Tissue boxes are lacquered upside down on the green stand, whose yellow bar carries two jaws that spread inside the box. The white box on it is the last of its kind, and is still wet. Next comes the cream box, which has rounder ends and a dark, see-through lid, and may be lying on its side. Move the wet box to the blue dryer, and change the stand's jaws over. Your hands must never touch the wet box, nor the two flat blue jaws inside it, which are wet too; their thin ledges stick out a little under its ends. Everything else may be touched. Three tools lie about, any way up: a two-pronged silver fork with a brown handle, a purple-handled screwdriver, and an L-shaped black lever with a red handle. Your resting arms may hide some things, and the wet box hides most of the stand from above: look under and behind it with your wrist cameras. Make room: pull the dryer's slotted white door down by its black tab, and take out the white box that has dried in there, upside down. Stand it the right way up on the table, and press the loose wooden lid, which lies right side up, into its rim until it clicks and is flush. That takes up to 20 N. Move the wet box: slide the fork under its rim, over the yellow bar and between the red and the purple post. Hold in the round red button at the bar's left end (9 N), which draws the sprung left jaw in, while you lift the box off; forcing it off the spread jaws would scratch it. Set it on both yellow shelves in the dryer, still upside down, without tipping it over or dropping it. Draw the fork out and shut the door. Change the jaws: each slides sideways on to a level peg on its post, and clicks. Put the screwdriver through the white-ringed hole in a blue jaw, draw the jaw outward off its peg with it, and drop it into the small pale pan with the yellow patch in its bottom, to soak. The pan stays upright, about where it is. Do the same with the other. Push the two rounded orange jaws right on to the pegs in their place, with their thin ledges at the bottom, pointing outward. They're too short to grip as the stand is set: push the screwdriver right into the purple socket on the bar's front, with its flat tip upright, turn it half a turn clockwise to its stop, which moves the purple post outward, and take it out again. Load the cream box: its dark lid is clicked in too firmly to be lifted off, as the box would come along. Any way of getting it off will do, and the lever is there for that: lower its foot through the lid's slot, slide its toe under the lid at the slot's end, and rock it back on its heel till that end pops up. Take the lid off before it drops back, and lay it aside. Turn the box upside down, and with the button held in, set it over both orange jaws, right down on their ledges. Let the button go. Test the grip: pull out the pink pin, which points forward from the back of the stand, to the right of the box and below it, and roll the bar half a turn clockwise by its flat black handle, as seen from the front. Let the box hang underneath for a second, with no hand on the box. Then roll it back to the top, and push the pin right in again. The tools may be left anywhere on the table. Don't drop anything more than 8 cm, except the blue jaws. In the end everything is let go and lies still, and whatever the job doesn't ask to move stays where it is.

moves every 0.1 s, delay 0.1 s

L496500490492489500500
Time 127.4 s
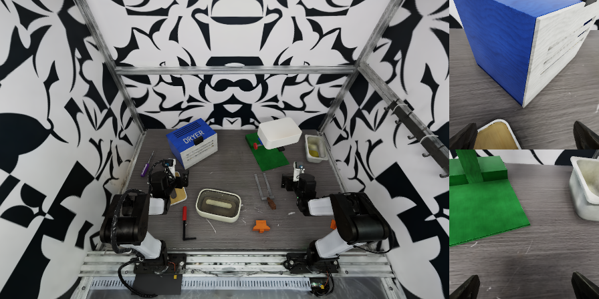C552 R589711375507549587600492497095 L444706378517540590598491485095

L492500480485478500500
L497490479482472501492
L499483483482469501492
L504479494481467502490
L507478498479466502494
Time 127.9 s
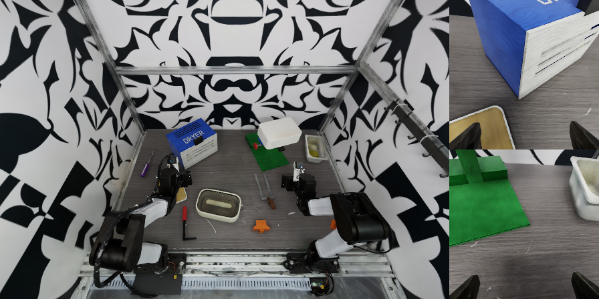C552 R589711375507549587600492497095 L449700375501551586599490505087

L511477504480468502493
L511480508480470502500
L509487509480472503500
L508488509481475503500
L507488509482478503500
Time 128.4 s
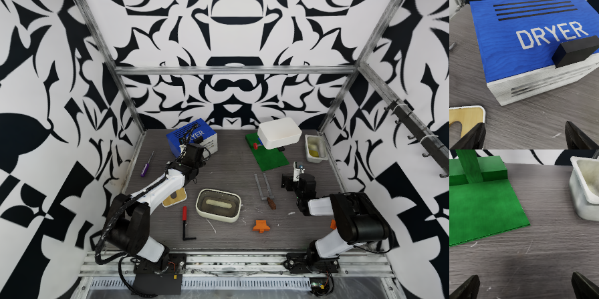C552 R589711375507549587600492497095 L461686385479565573593491535079

L506487510484480504500
L505489510485482504500
L505491509486484505500
L501495508487486505500
L499496509488488506500
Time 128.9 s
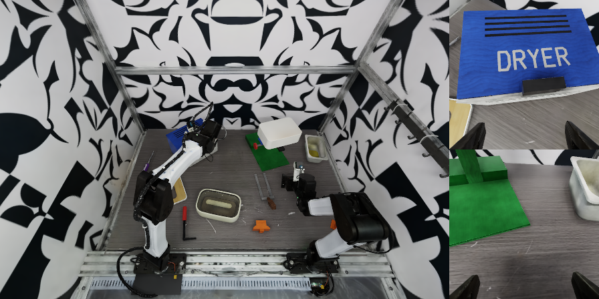C552 R589711375507549587600492497095 L468678396469573561585493552079

L500497511491491505500
L502497514494494503500
L498500505494496504500
L494503497494497504500
L492506490494498505500
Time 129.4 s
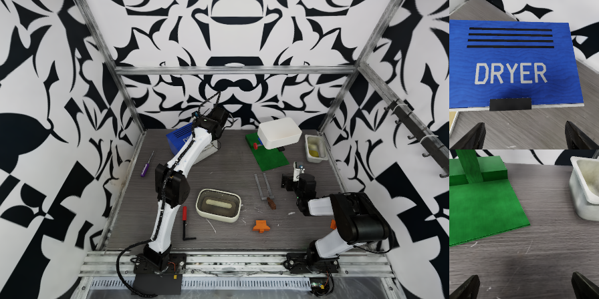C552 R589711375507549587600492497095 L474674406465576555580494559079

L492506491495498505500
L493505493496498504500
L493504493496498504500
L494503495497499504500
L496502498498499503500
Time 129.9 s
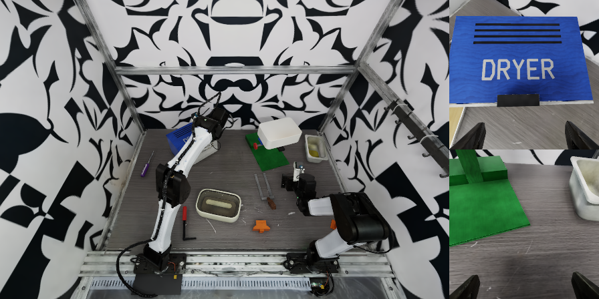C552 R589711375507549587600492497095 L473675404463577552580498560079

L498501500
hold
hold
L500498501
L500498501
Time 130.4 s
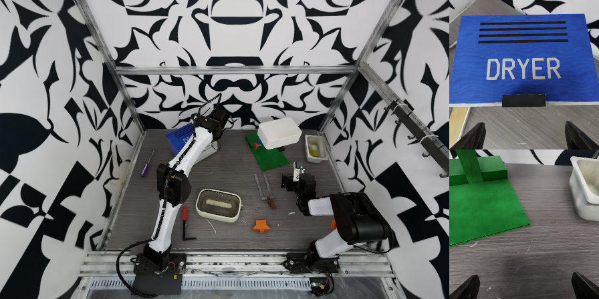C552 R589711375507549587600492497095 L472676404461577550579501561079

hold
hold
hold
L498509507501501499500
L495518514501502499500
L491526516
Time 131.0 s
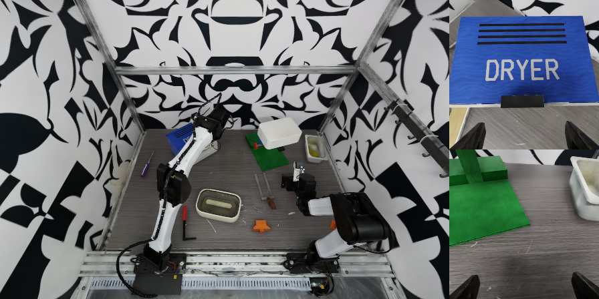C552 R589711375507549587600492497095 L472677404461577551579501561079

L488525516500502499500
L490518514
L493512512500502498500
L497504508501501498500
L499499504502500498500
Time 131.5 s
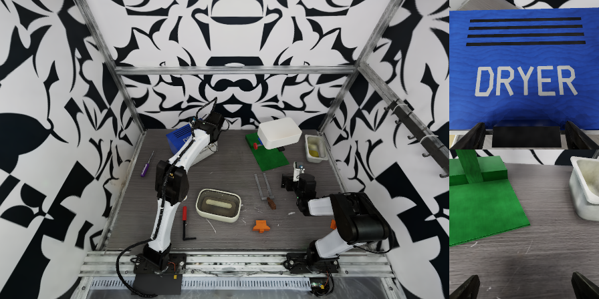C552 R589711375507549587600492497095 L467685409459577550579502561079

L500499503501500498495
L500499502501500498495
L500500502500501498494
L500500502500501498494
L500500502500501498494
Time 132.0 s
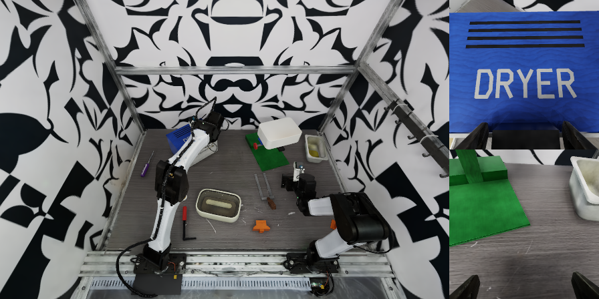C552 R589711375507549587600492497095 L467685409459576550579501561072

L500500502500500498494
L500500501500500498494
L500500501500501498494
L501500501500501499494
L501500500500501499494
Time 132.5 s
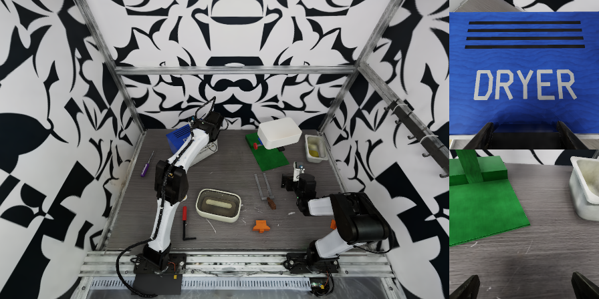C552 R589711375507549587600492497095 L467685409460577550579501562062

L501500499500500500494
L500499499500500500494
L500499499500500501494
L500499499500500501494
L500500499500500500494
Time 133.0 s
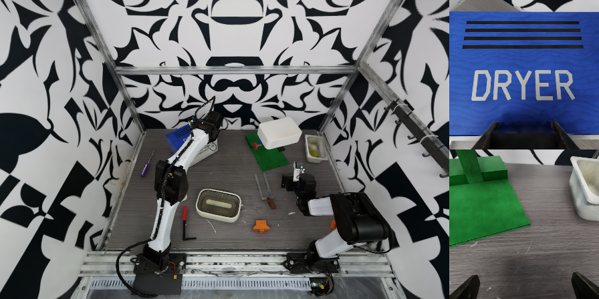C552 R589711375507549587600492497095 L467685410461577550579500561051

L500499499500500500494
L500499499500500500495
L500499499500500500495
L500499499500500500507
hold
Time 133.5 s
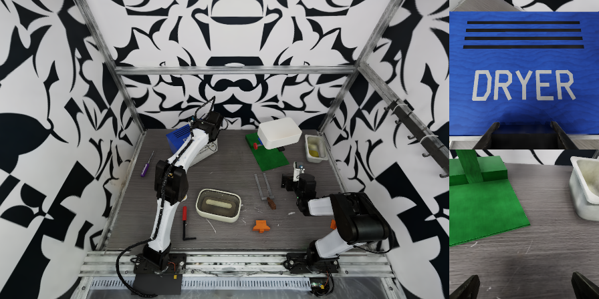C552 R589711375507549587600492497095 L467685410461577550579500561050

hold
hold
L511504482496499497500
L523509465492498494500
L532514452490497491500
L541519442488497488500
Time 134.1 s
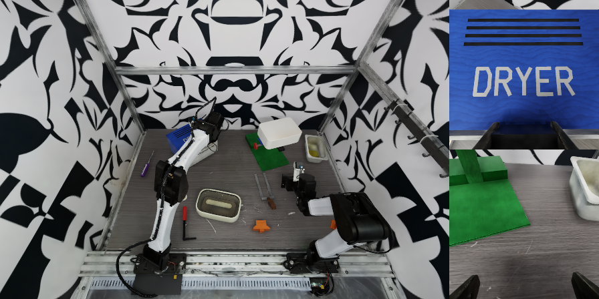C552 R589711375507549587600492497095 L469685407461577550579500561050

L545526443488498486500
L546532449489498485500
L543539455488497484500
L542544458488497484500
L537551463487498484500
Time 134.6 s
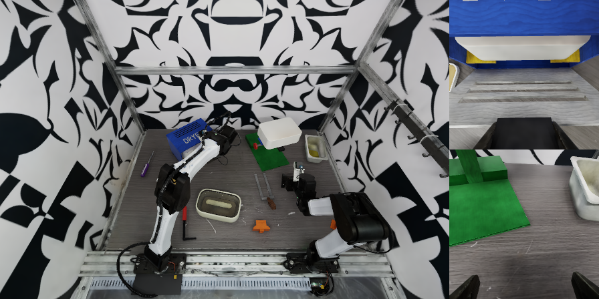C552 R589711375507549587600492497095 L481692391466583544579500561050

L533556467487498486500
L527551475489498487500
L522545482491499488500
L517543487492498490500
L514544490491498491500
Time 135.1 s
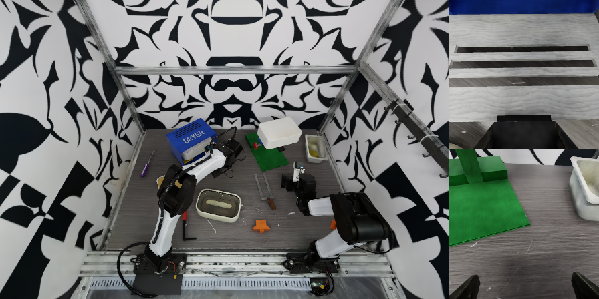C552 R589711375507549587600492497095 L490709379476591533579499561050

L510539492492499493500
L507537492492500495500
L505529493494499497500
L504522496495499497500
L503518496495499498500
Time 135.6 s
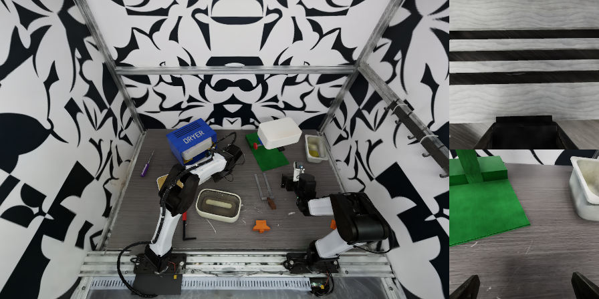C552 R589711375507549587600492497095 L492717377480594529580499560050

L503518496495499498500
L503518496495499498500
L502518496495499498500
L502515496495499498500
L501509497497500498500
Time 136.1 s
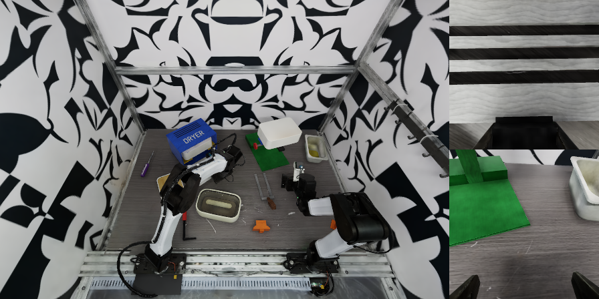C552 R589711375507549587600492497095 L492720377480594527579500561050

L501503498
hold
L501498499
L501498500
L501497500
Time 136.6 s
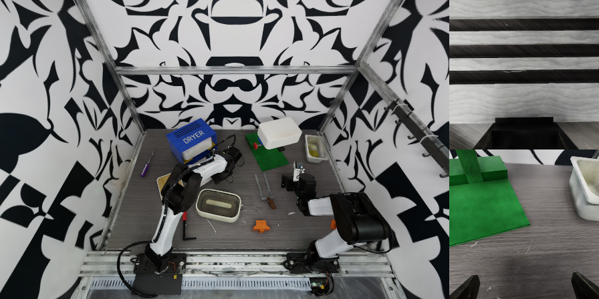C552 R589711375507549587600492497095 L493722376481595525579500561050

L501497500
L501497500
L501497500
L501497500
L501497500
R490501492500503501500 L501497500500500500530
R480503485499507502500 L501497500500500500530
R469497487501506505500 L499497501501500502520
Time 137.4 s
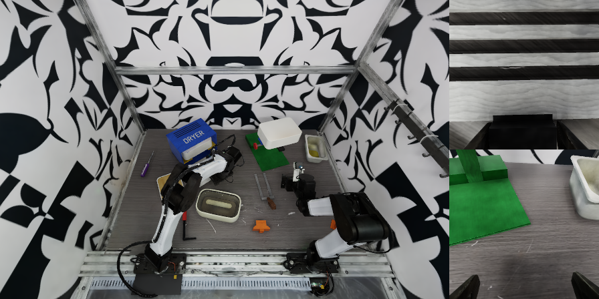C552 R589711374507549587600492497095 L493722376483596523579499561062

R467487495504507508500 L497496502502499503500
R471487500505508510495 L496479496501499504500
R470490501504508512495 L496463489499498505500
R461489505504508517494 L503445485498503504500
R453489508504507521500 L509432481498507502500
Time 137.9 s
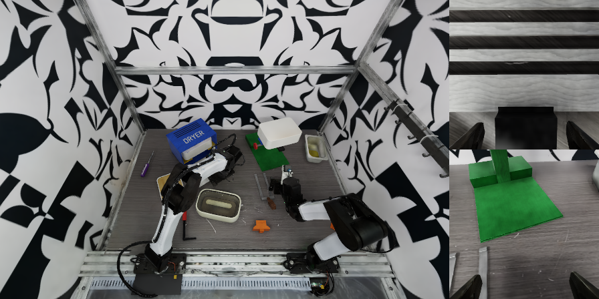C552 R571710370502548588600501497090 L494719374482596521579501561081

R439487512504506528495 L493435478493520499495
R431485515504506533500 L474446475486530496495
R423484517502504538494 L457458473484540494494
R419483518499502541500 L448466475484545492494
R419483518497501542500 L451471473488547490494
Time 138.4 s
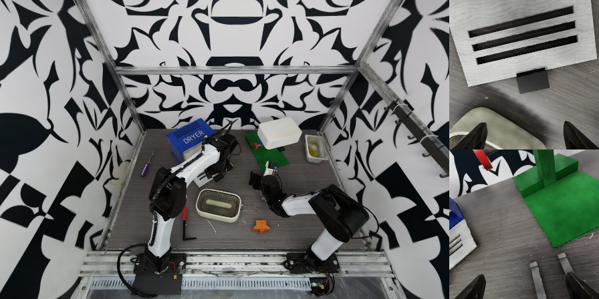C552 R542706375486543589593535498082 L489698369493599515592500539074

R418484518495500543500 L461471474493547488494
R418486516492499544500 L470474474498543488494
R419487514490498544500 L475476476501539488494
R424487512488497542500 L480480479502534489494
R428487510487496540500 L483483482503531490494
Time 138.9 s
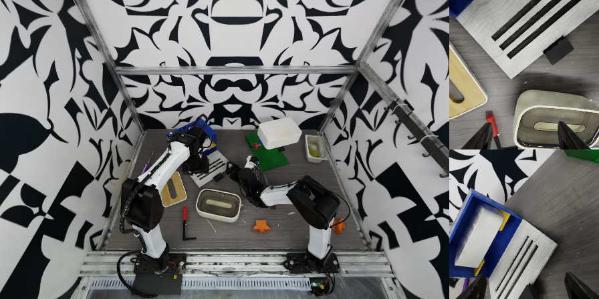C552 R510701382464535586564577496081 L472687361511599508599490496064

R437489508486495536500 L485483481506533489494
R444492505486494533500 L486482479508535488494
R458494507487495528500 L482476475513539486494
R468493510489496525500 L480471474518543485494
R473495517493496521500 L479471472522543486494
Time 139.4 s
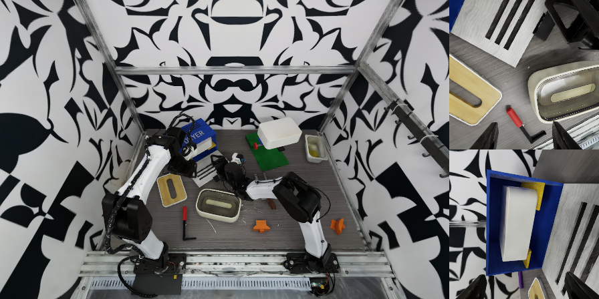C552 R488696386446527580528595487081 L463680355526596509589479460053

R473497524497497518500 L482472473525542487494
R473503528501498512500 L487476475525538490494
R477508531504499508500 L489479478524534492494
R482508528505500505500 L493483482522528493494
R485506525505500504500 L495485484520524494494
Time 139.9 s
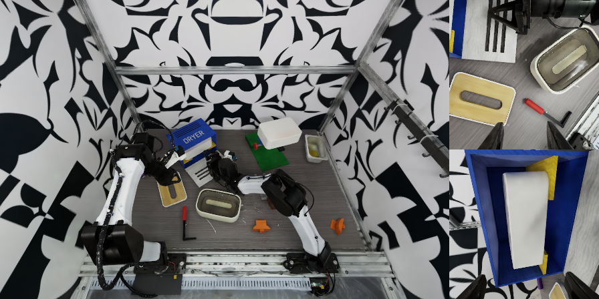C552 R478698394440520577512598484081 L452671346542588521565487425042

R492505515504501502500 L496486489517518496494
R496504507502501500500 L497486493514512498494
R500503503 L500490496510508498495
R500502503 L503493497506506497500
R500502503 L505495498504504497500
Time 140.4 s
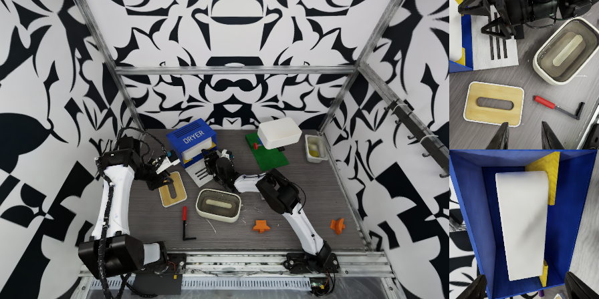C552 R475700398439518577511598486081 L448667343546584528553499415033

R500502503 L505496499503503497500
R500502503 L505496499503503497500
R500502503 L505496499503503497500
R500501503 L504497499502502497500
R500500503 L503498499
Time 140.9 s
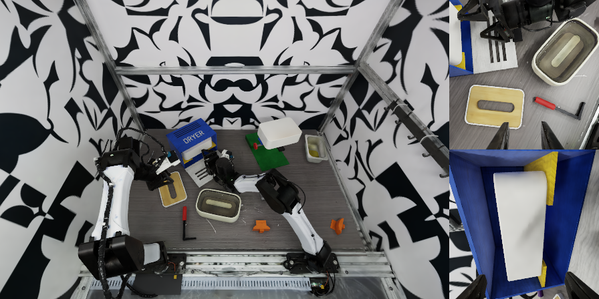C552 R475701398439518577511598486081 L449666343548583528550501413032

R500498502
R500496502
R501498501
hold
hold
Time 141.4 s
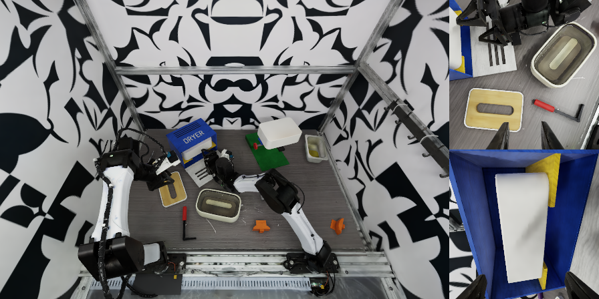C552 R475701399440517578511599487081 L449666343550582528549500413032

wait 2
R494503510
R487506520501499501500
R483509528501499501500
R484515528501499500500
R485518524
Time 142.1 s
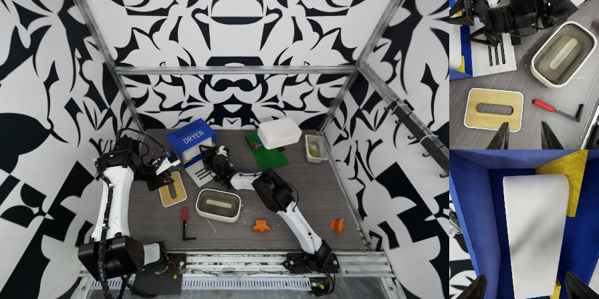C552 R471700406440511580507599491081 L449666343550582528549500413032

R484516521498498498500
R484511517497497498500
R485508515497497498500
R490506508498498498500
R495505502499499499500
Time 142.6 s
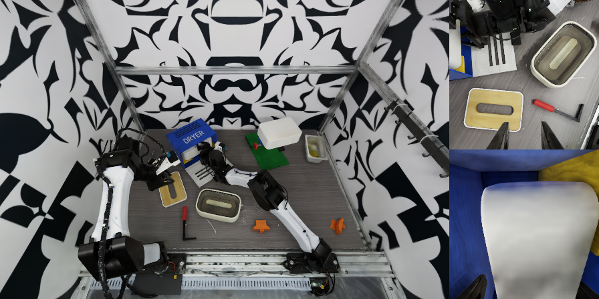C552 R465702415441509580506600493081 L449666343550582528549500413032

R497500498499499500464
R498498497499498500464
R497498497500498500480
R497497497500498500485
R498497497500498500485
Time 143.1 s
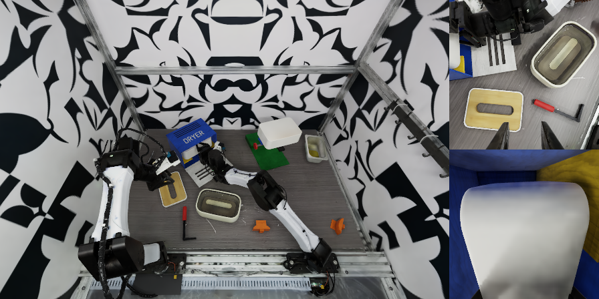C552 R465702415441510580506600493060 L449666343550582528549500413032

R498497497500498500485
R497497497
R497497497
R498497498
R498497498
R498498498
R498498498
R498498498
R499498498
R499498499
R500498499
R500498499
R500498500
R500498500
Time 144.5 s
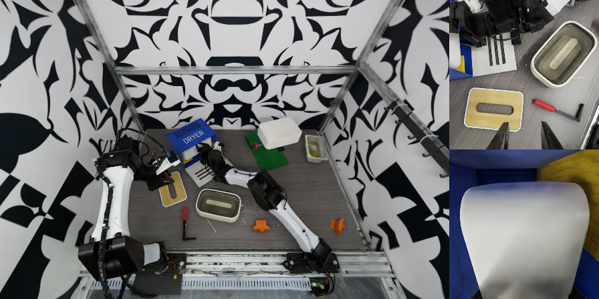C552 R465702415440510579506600493060 L449666343549582528549500413032

R500498500
R500498500
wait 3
R507490488502501502490 L514503514496494494500
R515482476505501505490 L528507529491488487500
R527482465504502504490 L540509538487487484500
R531482460503502504490 L545509542486488482500
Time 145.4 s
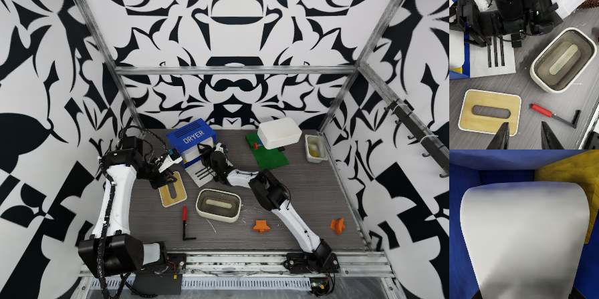C552 R469702410439511579507599492060 L453667346551582527554493416032

R533484455502502502490 L542507536487489485500
R535487454501502501490 L539503531489491487500
R537489454497502497490 L534499524492493489500
R538491455494502492490 L529498520494495491500
R536475460495501488490 L517500510496498494500
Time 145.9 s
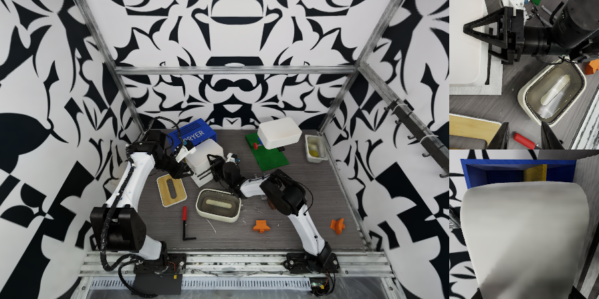C552 R484701390439519577512598486060 L467674356559579517561470426032

R534458464498499486490 L507501503498500497500
R537444474513495481490 L503499501
R541442479525490477490 L504499500
R541460483531487470490 L505499500
R541478487532488465490 L505499500
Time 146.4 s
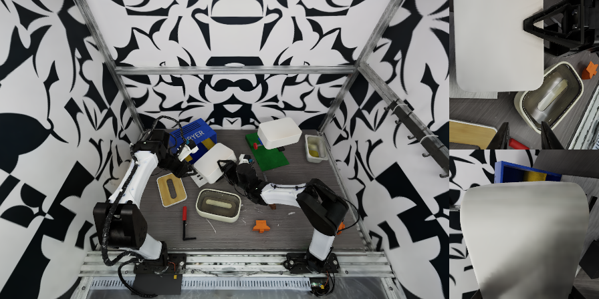C552 R499687373439531573538592492060 L468675357560578515561467428032

R534485488532488463490 L505499500
R528483487533487464490 L505499500
R522478487534486465490 L504499500
R521475489535485466490 L504499501
R519476490535485466490 L502499501
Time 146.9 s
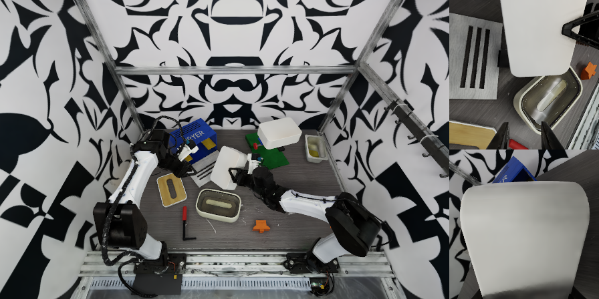C552 R513684365440536571573562530060 L469675357561578515561466428032

R518478490535486465490
R516481489535486465490
R514482488535487464490
R512483489534487464490
R510483490534486465490
